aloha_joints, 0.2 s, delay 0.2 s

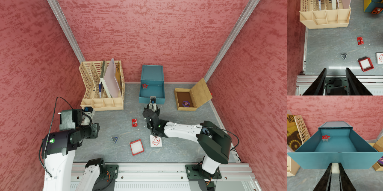R joints 55 106 61 25 56 18, 381 -3 181, 98 -5 -18, -5 -100 0, 14. L joints 10 47 65 -78 5 8, 177 321 235, 51 0 -86, 1 -100 0, 48. Camera -47 59 799, 63 -1 -78, 0 -100 1
[0.171, 0.813, 1.142, -1.362, 0.088, 0.141, 0.52, 0.964, 1.848, 1.061, 0.444, 0.984, 0.306, 0.15]

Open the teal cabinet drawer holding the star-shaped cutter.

[0.171, 0.813, 1.142, -1.362, 0.088, 0.141, 0.52, 0.964, 1.845, 1.057, 0.447, 0.989, 0.298, 0.36]
